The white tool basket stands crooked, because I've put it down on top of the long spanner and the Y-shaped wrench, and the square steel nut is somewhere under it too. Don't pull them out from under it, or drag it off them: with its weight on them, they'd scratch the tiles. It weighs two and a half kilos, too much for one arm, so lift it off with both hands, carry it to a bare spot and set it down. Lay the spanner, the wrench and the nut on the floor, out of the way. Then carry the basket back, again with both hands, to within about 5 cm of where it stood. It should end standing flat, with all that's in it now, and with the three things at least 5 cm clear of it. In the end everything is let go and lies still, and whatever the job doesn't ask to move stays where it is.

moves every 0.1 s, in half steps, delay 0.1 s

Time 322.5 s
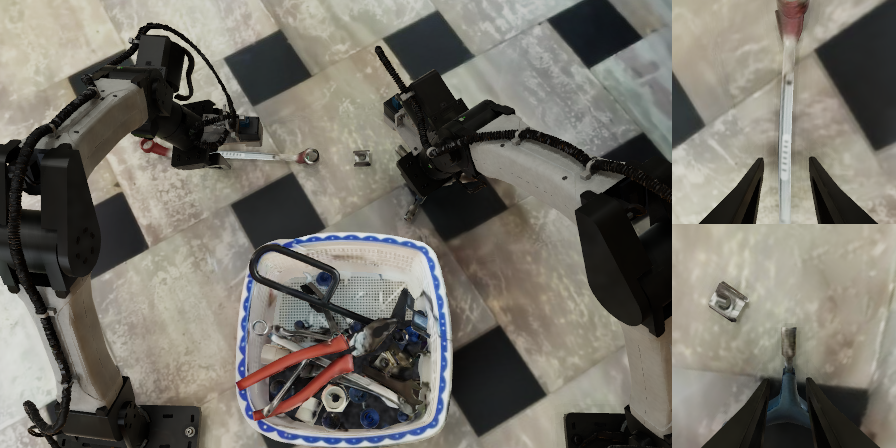C569 R519721352480595525580501560036 L442719363536593510496512401042

R498510506 L498516499501496506500
R497506508 L497516498501496506500
R498504506 L498514499
R498504506502498501467 L500508500500498503461
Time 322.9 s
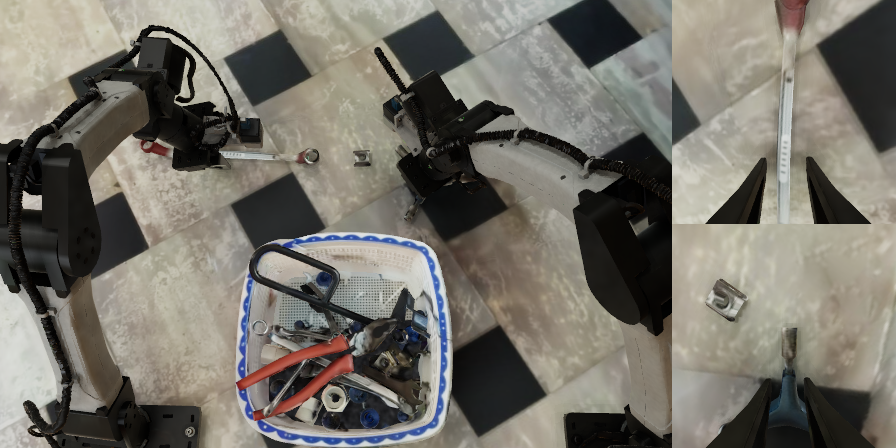C569 R519721352480595525579500561034 L441720363535593510497512401039

R499504504500498500467 L500508497500500503461
R498504499500500500487 L499508494499500502477
R500504497498500499487 L500508493496500502477
R500504497498500499486 L500508493496500502477
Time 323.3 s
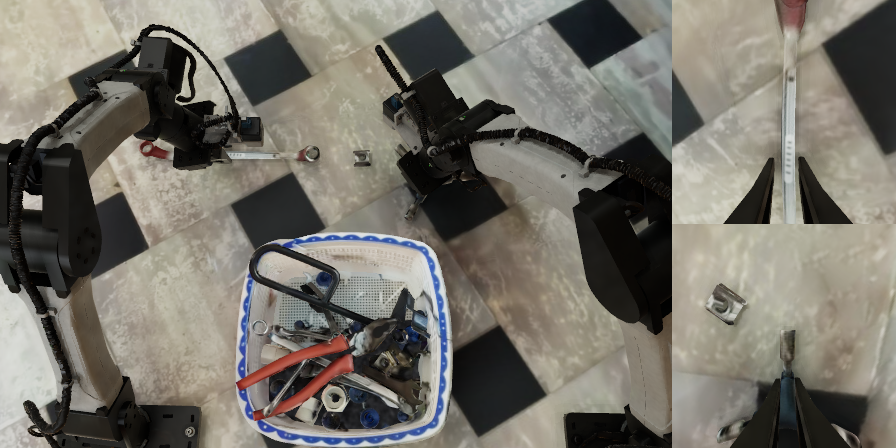C569 R519721353480594526579500561015 L441720364534593512498513401024

R500482497 L499486494
R498460499 L499464494499500502490
R498430499500500500490 L501434496
R498404499 L501406498
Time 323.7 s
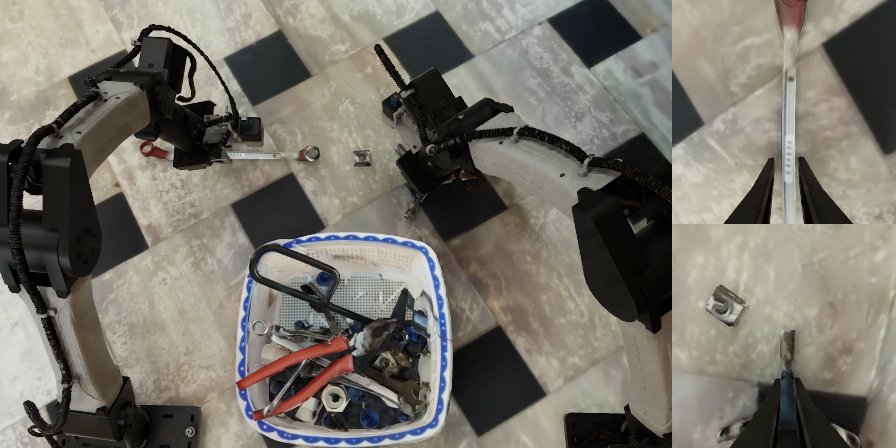C569 R519721353480595525579500561015 L441720364534593511497513401024

R498400499 L502396501
R500404497 L504392512508500496490
R502420494 L503408509509500494490
R503430492505500503490 L504418508512500494490
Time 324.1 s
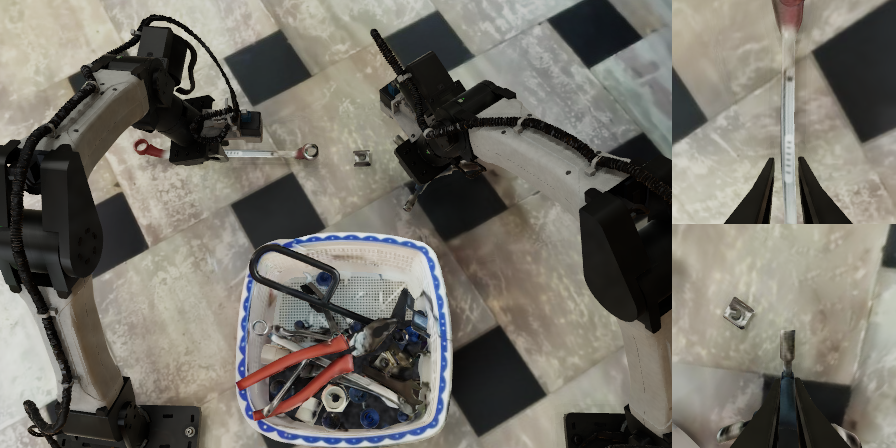C569 R518715354481595524579501561015 L441716362531595507497508400024

R501436496507500505490 L504422512513500492490
R500436497508500506490 L506422516515500493490
R498434499508500506490 L506422516515500493490
R500436500509500504490 L505422518516500491490
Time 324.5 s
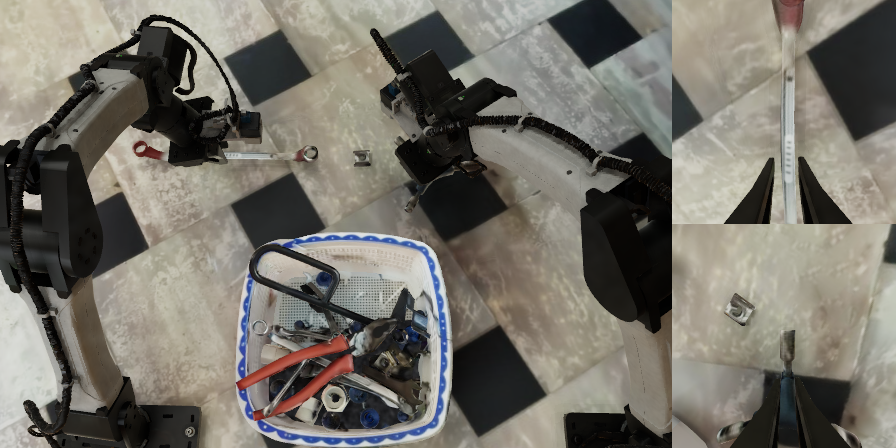C569 R518715353482596522579501561015 L441715361531595505497506400024

R499438502511500505490 L506428519517500493490
R497446505511500505490 L506444516513500492490
R498464506507500505490 L507470507506502495490
R500488503 L506494502
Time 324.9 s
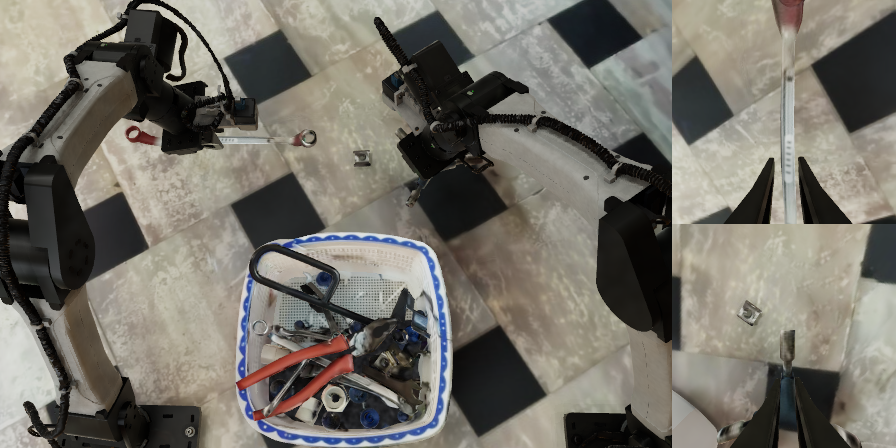C569 R518707354479594526579500561015 L441705364533594512497514401024

R500506500 L505508496
R500508500 L502510497
R499508502 L503510500
R499508502 L500510500
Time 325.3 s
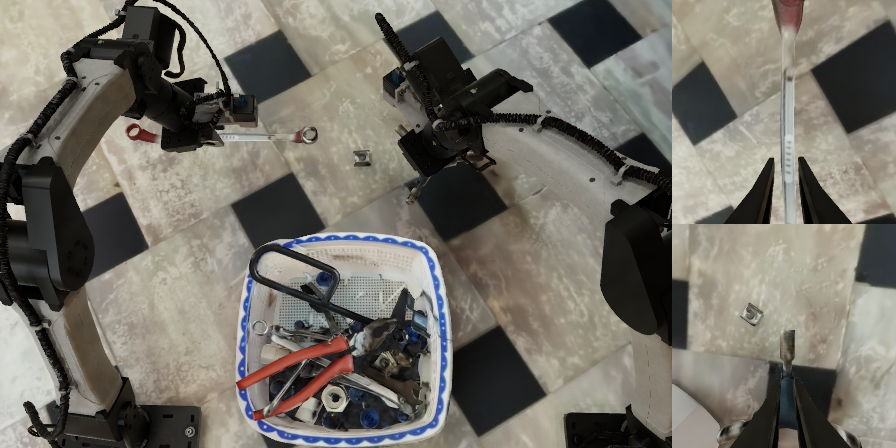C569 R518706353479594526579500561015 L442704364534593512497514401024

R499506502 L500510500
R499506502 L500510500
R499506502 L500510500
R499508502 L500510500
R500508500 L499510502
R500508500 L500510500
R500508500 L500510500
R522508496498506499490 L477508501
R542506493498510499490 L454506502
R571506486498516499490 L427506503
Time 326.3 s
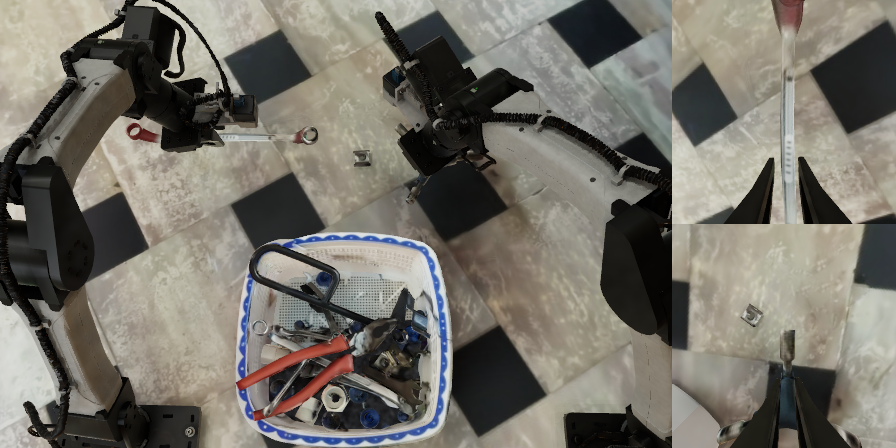C569 R519706354479594526579500561015 L442704364534593512496514401024

R590498482502522501490 L408504502
R592474486508524503490 L405504497
R586458496513524506490 L407502494
R583460500515524506490 L413498495
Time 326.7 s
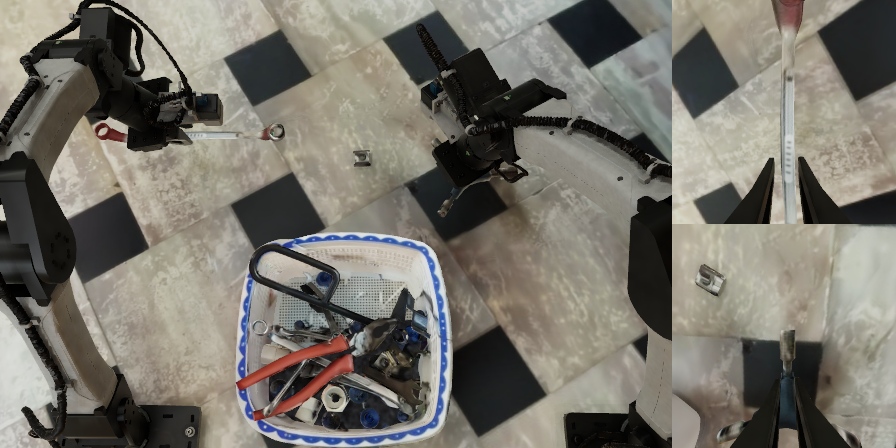C569 R533710350484596523584501554015 L427705365534593514499515401024

R585472493511526505490 L413494495
R588482489509526504490 L414494494
R588482489508526503490 L414494491494504498490
R588484489510526502490 L418506489494504498490
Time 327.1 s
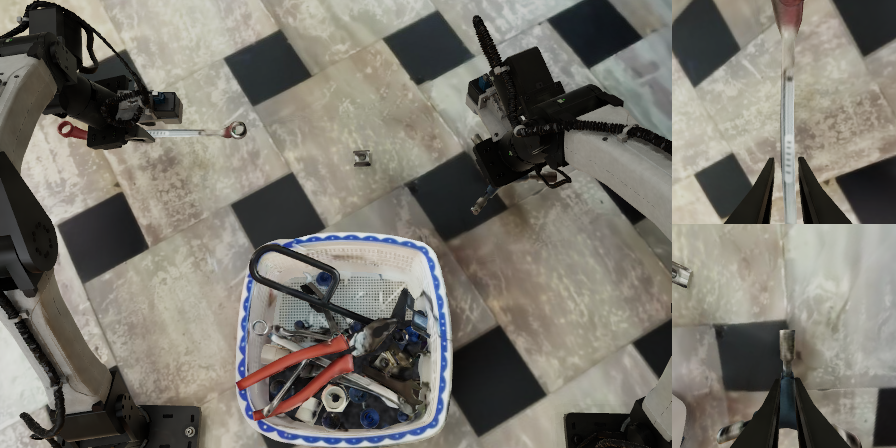C569 R547707348486596526590501544015 L412704367533593515499516401024

R586488489510524502490 L421518487494504498490
R566514490510520502490 L448544483492504497490
R545538495509514501490 L473566483492504497490
R522558500509508501490 L494574488492504497490
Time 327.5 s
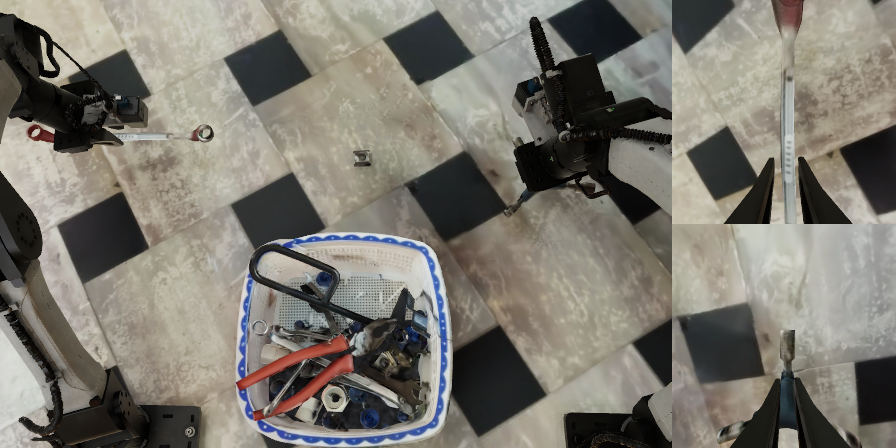C569 R561709346489595528594501533015 L400708367533593514499516401024

R509564504509506501490 L501580491495504497490
R503558509509504501490 L503564495
R501556506507504500490 L503546495
R502538504 L502526497
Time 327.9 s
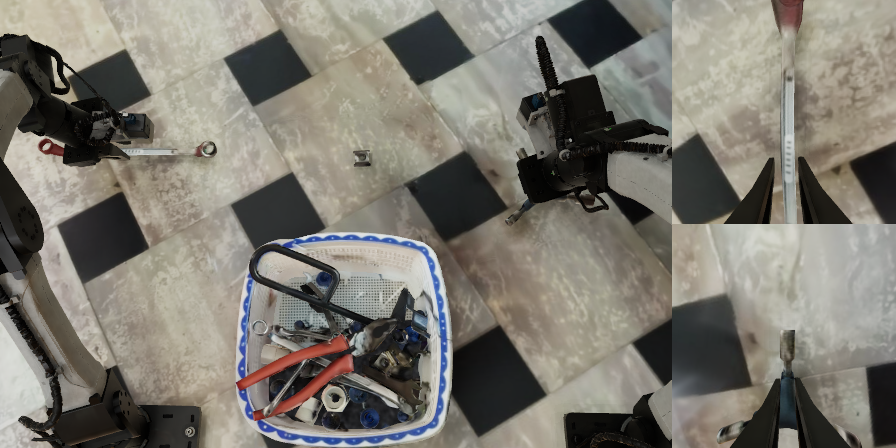C569 R562717346489595530595501532015 L399717366534593512497514401024

R502524501 L503518495
R503516500503504500490 L504518491
R505516493 L505518486494500498490
R507518490 L505516486494500498490
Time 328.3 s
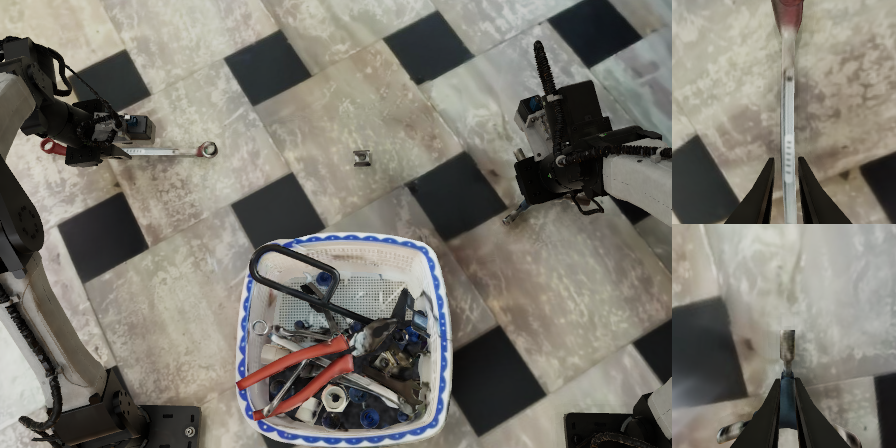C569 R562719347489594532595501532015 L399719367534593514497516401024

R506516492 L505514486494500498490
R505514493500504500522 L504510488494500498522
R503512495500504500522 L505508489494500498522
R503490495500504500518 L504484491494500498519
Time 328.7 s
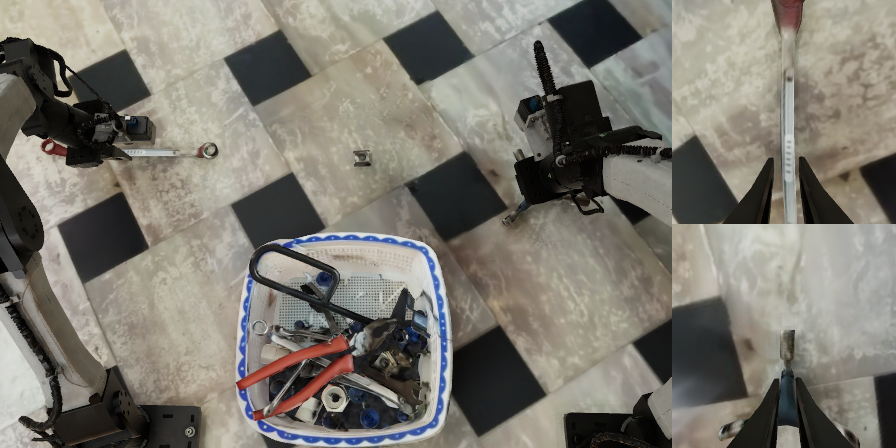C569 R562719347489594532595501532026 L399719366534593514497516401034

R505468493 L502462490
R497440493 L501434488
R489416495 L501412488
R465416495504508501500 L501420484
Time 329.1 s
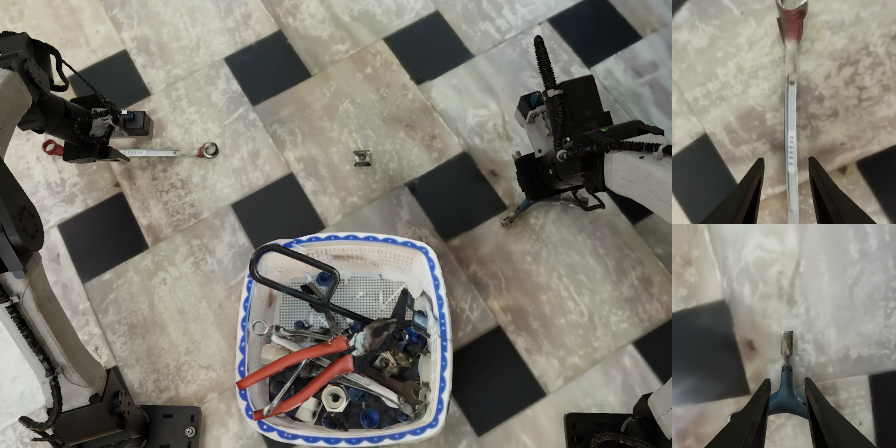C569 R562716348489594532595501532035 L399715367535593514497516401044

R441432490504512501500 L502430480
R423464485503514500506 L503450478
R423482488501518498506 L502458480
R427490496502522497505 L500460486
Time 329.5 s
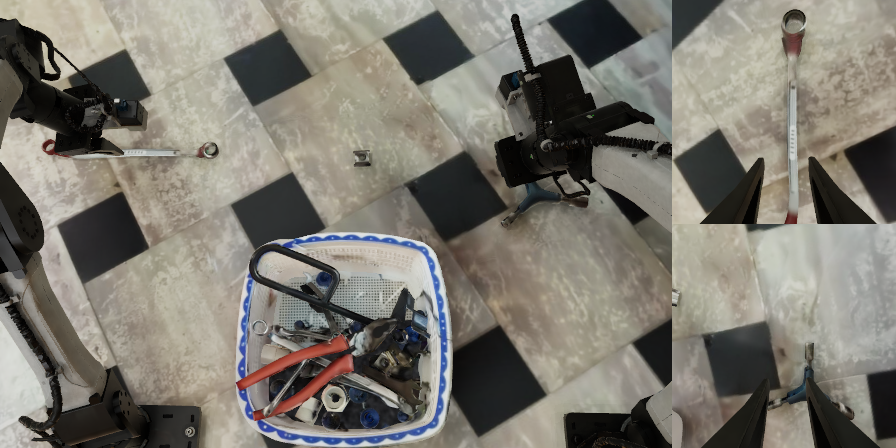C569 R550705349486592536595502532039 L399710367535593511497513401044

R430500502502526497500 L499462487
R430510502501526496500 L500462490
R430512502501526496500 L499462492
R430508502503526495505 L499466494
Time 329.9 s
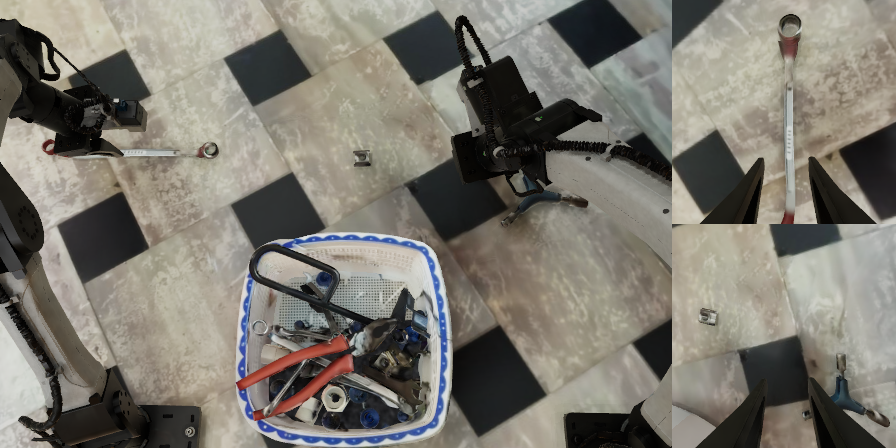C569 R535703350487591539596503527042 L400709366536593510497512401044

R431506505505526493505 L498474496
R432506504505526493505 L498490496
R433508505505526493500 L498502496
R434510503505526493500 L498508496
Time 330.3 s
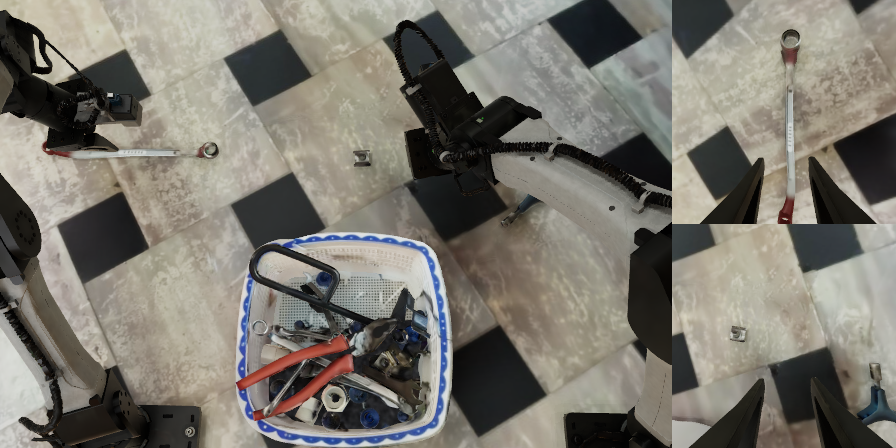C569 R520701353488589543598503520048 L400704366535593512497514401044

R434510503505526493500 L497508498
R434510503506524492506 L498508499
R441512500504524491506 L498508499
R468514497502520490500 L498508499
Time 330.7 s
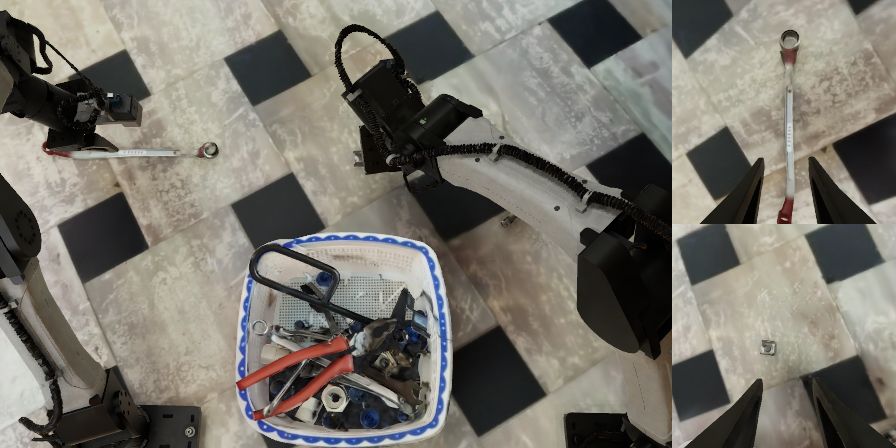C569 R505700355489588547599504514053 L400704366535593512497514401044

R482526495501520488500 L496508499
R491536496501518488500 L497508498
R487540501502516490500 L498508499
R488540496502514490500 L500506500
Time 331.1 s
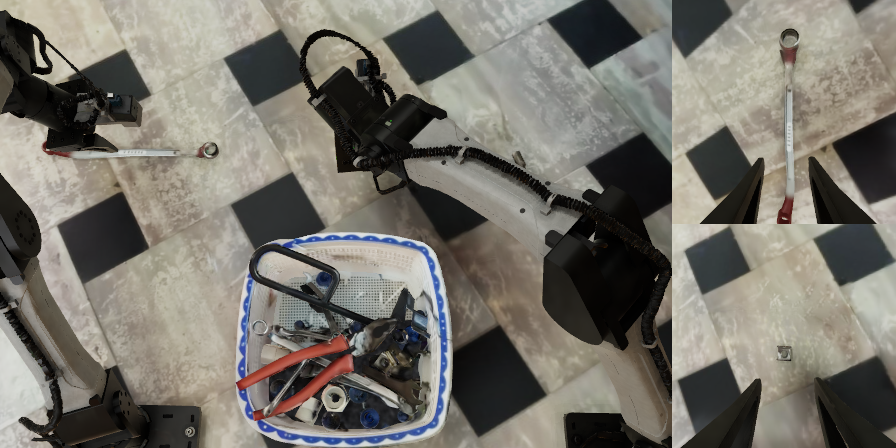C569 R498701356492587548600504509054 L400704366535593511497513401044

R496538495502512490500 L500506500
R503532495502510490500 L500506500
R509532497502510490500 L500506500
R509532497501508491500 L500504500
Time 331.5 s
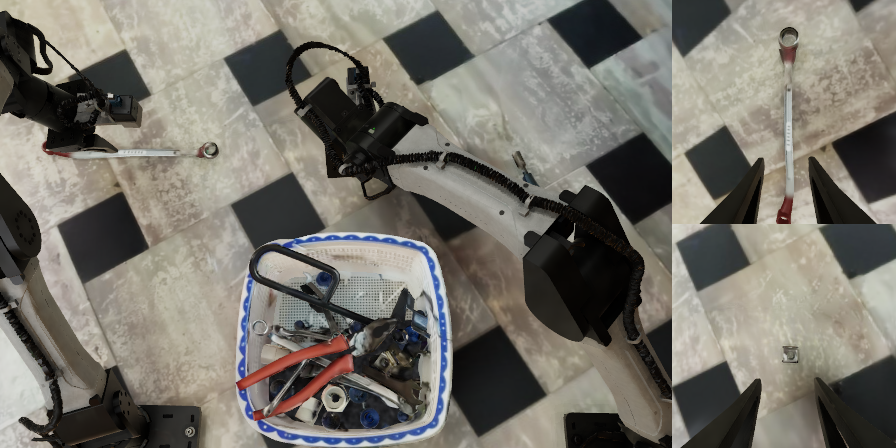C569 R495705355494587548600503507054 L400705365535593511497513401044

R509534497503508492500 L499504502
R507536497503508492500
R507536497503506492500
R507534497503506492500
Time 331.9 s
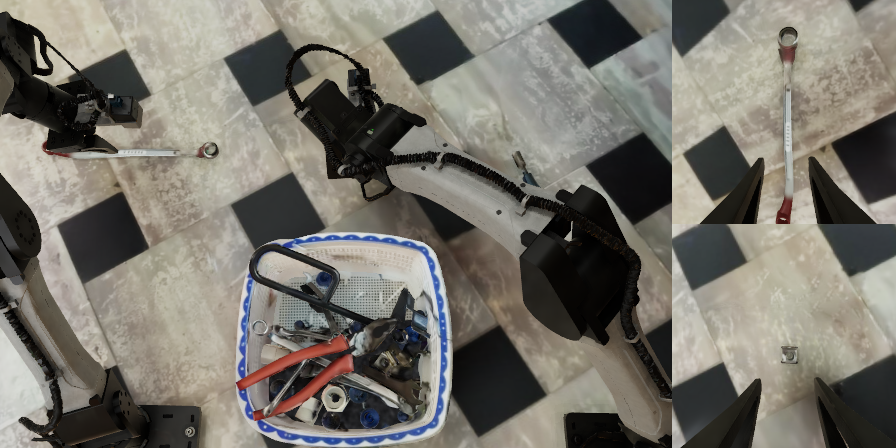C569 R496706355495587548600503506054 L400705365535593511497513401044

R507532497503506492500
R508530496503506492500
R508530496503506492500
R508530496503506492500
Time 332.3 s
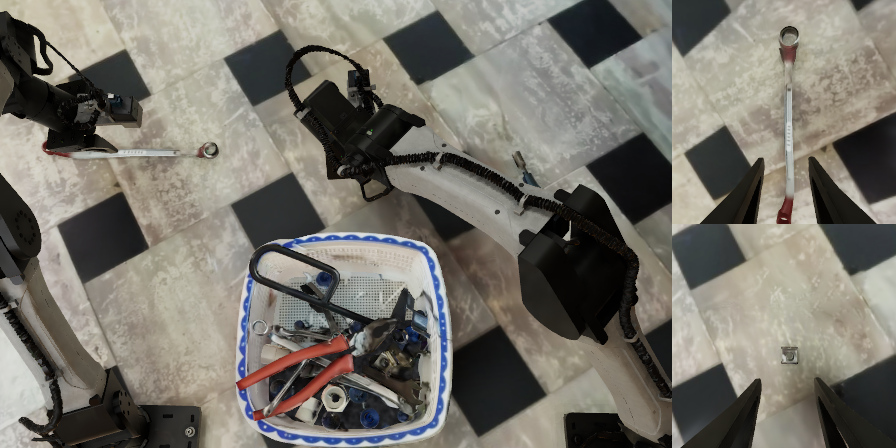C569 R496707355495587548600502505054 L400705365535593511497513401044

R508528496502506494500
R507520497501504496500
R504506501
R502498504
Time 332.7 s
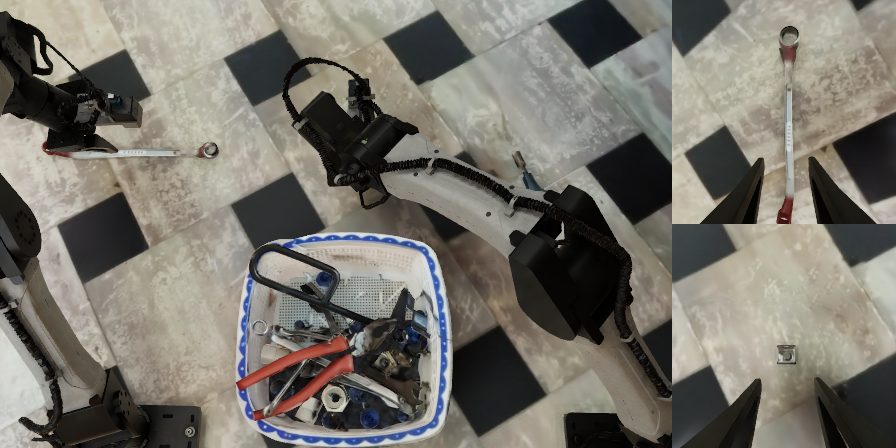C569 R496711355499587549600499503054 L400705365535593511497513401044

R502496501
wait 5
R500500522
R500504542
R498526545
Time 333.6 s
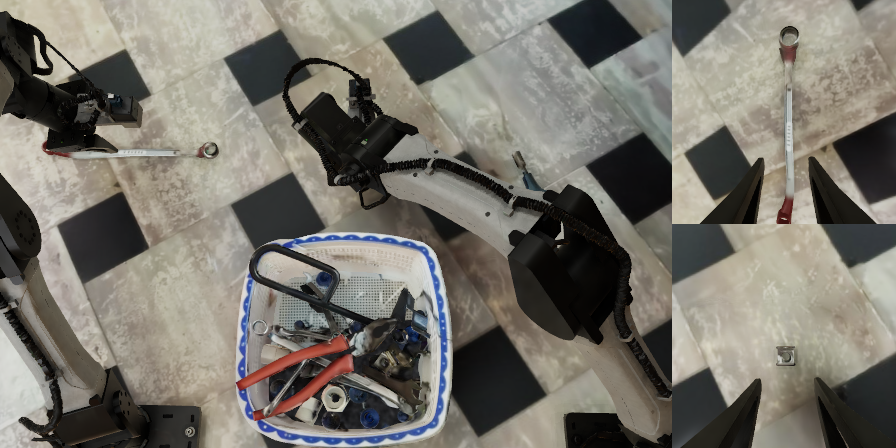C569 R496711356499587550600500503054 L400705365535593511497513401044

R502550536
R505552521
R497540515
R496528509
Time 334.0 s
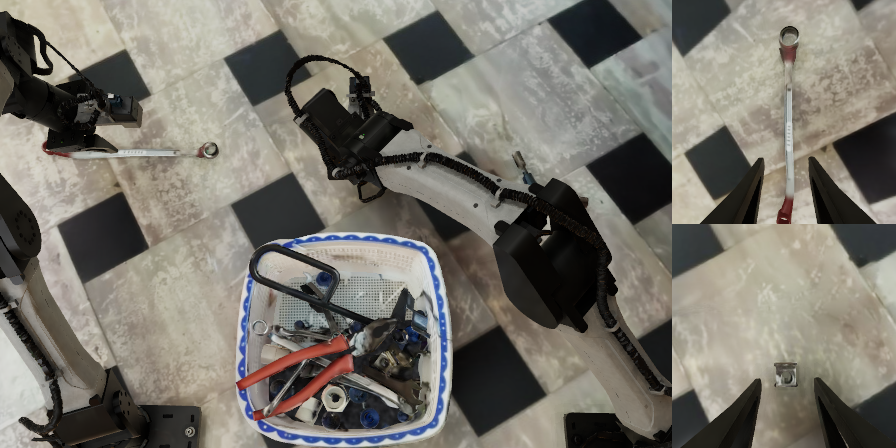C569 R496717360501587549600499501054 L400705365535593511497513401044

R495526507
R499526504
R500522503
R502522501497496498500
